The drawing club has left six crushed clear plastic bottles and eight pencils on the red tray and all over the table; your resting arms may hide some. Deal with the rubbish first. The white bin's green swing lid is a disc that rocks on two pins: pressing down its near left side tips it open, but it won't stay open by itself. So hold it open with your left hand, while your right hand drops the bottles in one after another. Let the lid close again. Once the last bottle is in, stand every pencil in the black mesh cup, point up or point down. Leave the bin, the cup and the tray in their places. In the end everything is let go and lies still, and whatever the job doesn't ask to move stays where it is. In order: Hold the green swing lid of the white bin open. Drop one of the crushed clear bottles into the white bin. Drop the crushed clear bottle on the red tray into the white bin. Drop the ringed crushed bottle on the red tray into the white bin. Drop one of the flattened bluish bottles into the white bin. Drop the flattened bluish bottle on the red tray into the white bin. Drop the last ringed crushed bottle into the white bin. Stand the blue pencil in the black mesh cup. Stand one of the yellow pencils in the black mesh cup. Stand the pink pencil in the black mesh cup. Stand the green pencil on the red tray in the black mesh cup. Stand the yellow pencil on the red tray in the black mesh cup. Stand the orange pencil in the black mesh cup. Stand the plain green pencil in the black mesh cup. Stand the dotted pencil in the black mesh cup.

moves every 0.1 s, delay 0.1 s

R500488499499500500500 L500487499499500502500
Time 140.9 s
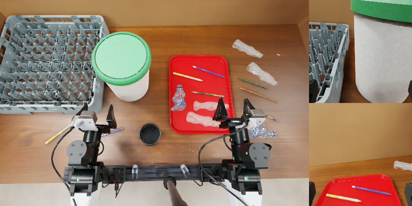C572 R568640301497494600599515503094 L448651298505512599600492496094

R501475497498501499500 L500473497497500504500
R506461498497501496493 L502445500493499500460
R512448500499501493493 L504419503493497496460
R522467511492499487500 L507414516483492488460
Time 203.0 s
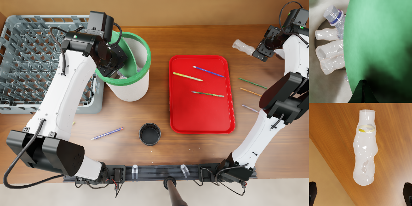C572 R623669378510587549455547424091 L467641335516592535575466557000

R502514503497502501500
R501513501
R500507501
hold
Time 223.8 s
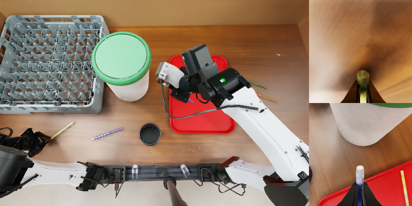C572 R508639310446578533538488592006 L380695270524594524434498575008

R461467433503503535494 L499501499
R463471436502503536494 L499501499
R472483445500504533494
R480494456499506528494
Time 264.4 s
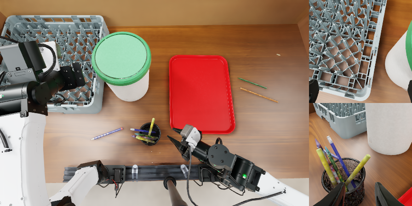C572 R520658275428538558567513573033 L427624316486578561597499523093

R571489527472541515500
R570495525472539514500
R566502521472534513500
R560504519473530515500
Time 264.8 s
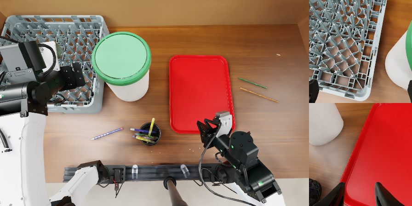C572 R552662287468557576593534514033 L427624316486578561597499523093

R557504520475528516500
R561500525479530516500
R569500531480535515500
R574503533481538514500
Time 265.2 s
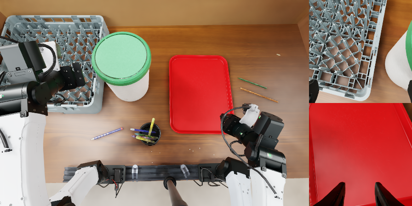C572 R576668294488577563582543462033 L427624316486578561597499523093

R577506531480541514500
R579511527478544514500
R581512526477546513500
R582514526477547513500
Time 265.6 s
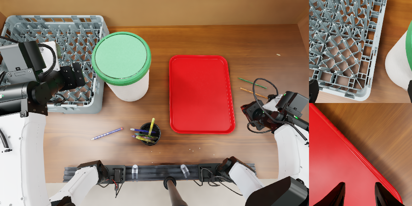C572 R597673301496589545554539425033 L427624316486578561597499523093

R583516525477549513500
R583517526479550512500
R582518526479550511500
R571515523483545509500
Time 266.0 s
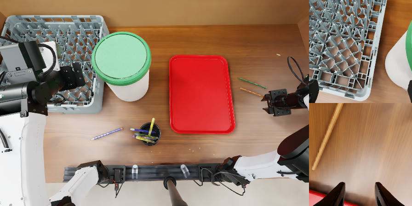C572 R627681310495599515500515401033 L427624316486578561597499523093

R561514520486539506500
R545505519491530503500
R535499521495523501500
R520497516498515500500
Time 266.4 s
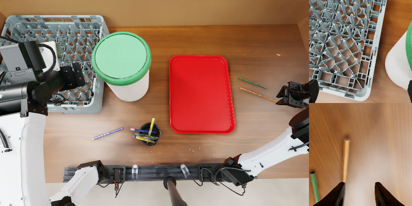C572 R642683315492600504468502405033 L427624316486578561597499523093

R511500510499509500500
R504503504499505501500
R503505503499504501500
R503505502499503501500
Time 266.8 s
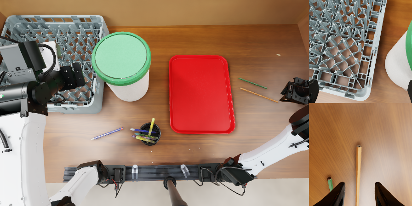C572 R644682317493600505463502407033 L427624316486578561597499523093

R503505502499503501500
R502504502
R502502501
hold
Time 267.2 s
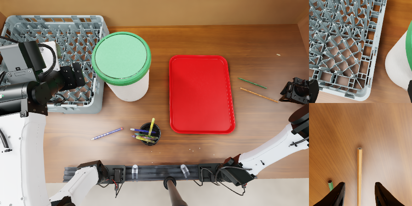C572 R645684318493600504461501408033 L427624316486578561597499523093

hold
hold
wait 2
R498517500499500501500
R497534500
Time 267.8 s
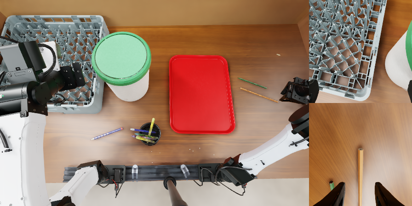C572 R645684318493600505460501408033 L427624316486578561597499523093

R495543498498500502500
R489544493496500504500
R491528494497500503500
R494513497
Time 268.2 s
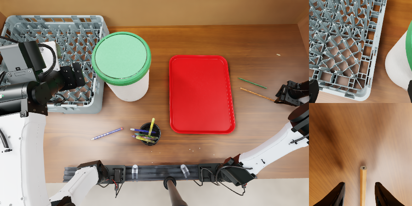C572 R646694319492600504460501408033 L427624316486578561597499523093

R495505499
R495504499
R495504499
R495504499
R495504499
R495504499
R496504499
R496503498
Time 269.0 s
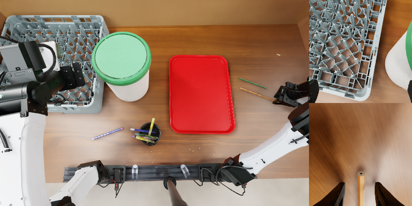C572 R646696318492600504460500409033 L427624316486578561597499523093

R497502499
R498501499
hold
hold
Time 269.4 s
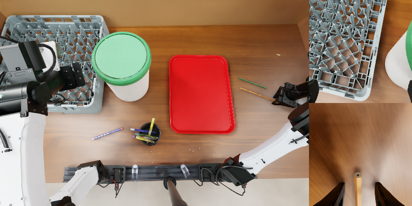C572 R645696318491600503460499409033 L427624316486578561597499523093

R500500500500500500480
R500500500500500500480
R500500500500500500476
R500499501500500500486
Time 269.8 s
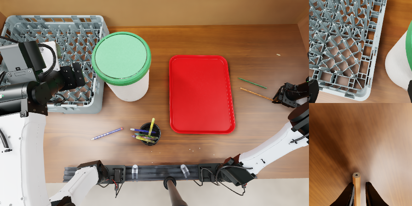C572 R645696317491600503459499409004 L427624316486578561597499523093

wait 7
R502478501502499498496
R504456501504497497496
R488445501509490494496
R476435506517483490496
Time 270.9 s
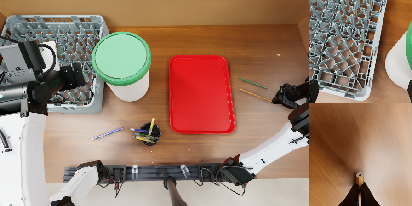C572 R643694316489599500460496408004 L427624316486578561597499523093

R452435499523475488496
R433444493525468488496
R421454486524464490496
R419458485524462490496
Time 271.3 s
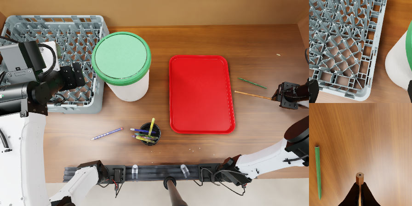C572 R629678313500598520482519404004 L427624316486578561597499523093

R420459486526461489496
R420460486527461489496
R420461485527461489496
R419462485527461489496
